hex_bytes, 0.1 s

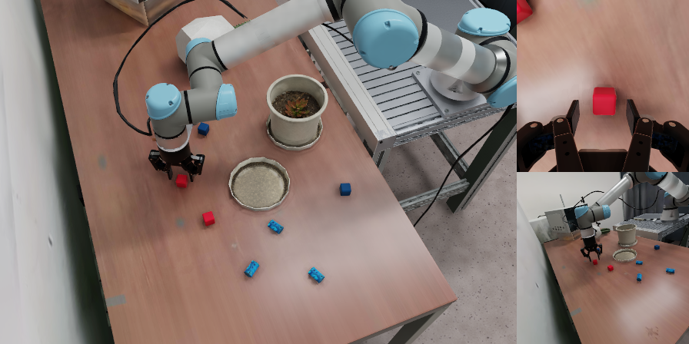R -203 1116 710, 1 100 0, -99 1 13, 56. Camera 1153, 0 84 54, 100 0 0

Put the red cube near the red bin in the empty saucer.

8017FD8088008008005B5
